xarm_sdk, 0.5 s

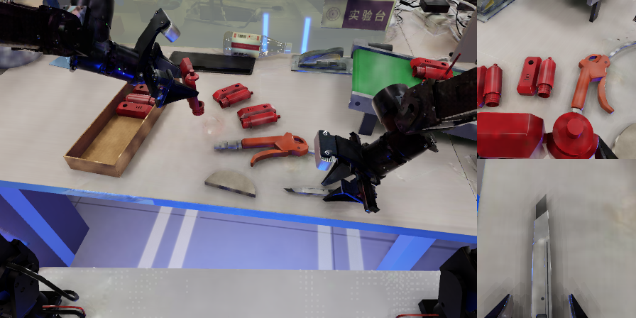R 229 -168 12, 4 58 -82, 100 -7 0, 39. L 366 100 162, 33 -78 -53, -92 -39 0, 68. Camera -143 -15 491, 69 3 -73, 2 -100 -2
right.set_servo_cartesian([228.6, -167.7, 12.1, -180.0, -35.3, 85.8])
right.set_gripper_position(377)
left.set_servo_cartesian([365.9, 100.2, 162.1, -180.0, -58.1, -67.4])
left.set_gripper_position(661)

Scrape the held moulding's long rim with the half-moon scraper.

right.set_servo_cartesian([231.6, -167.5, 43.5, -180.1, -34.0, 84.7])
right.set_gripper_position(435)
left.set_servo_cartesian([365.8, 100.2, 162.3, -180.0, -58.1, -67.3])
left.set_gripper_position(269)
